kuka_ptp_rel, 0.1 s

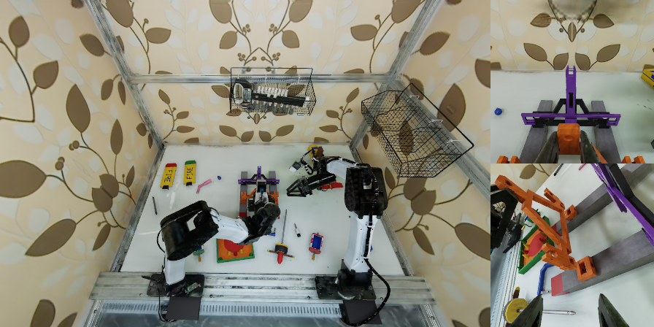R joints 2 126 87 -66 -64 -62, 356 -141 96, -16 89 -42, 75 -17 -64, 48. L joints -62 108 50 40 -63 -18, 331 -7 158, 99 1 -15, 2 -100 2, 18. Camera -124 31 871, 64 3 -77, 2 -100 -2

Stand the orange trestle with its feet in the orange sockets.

R: GRIP(48.4)
L: PTP_REL {A1 -0.09, A2 -0.13, A3 0.02, A4 -0.15, A5 -0.07, A6 -0.06}
L: GRIP(0.0)
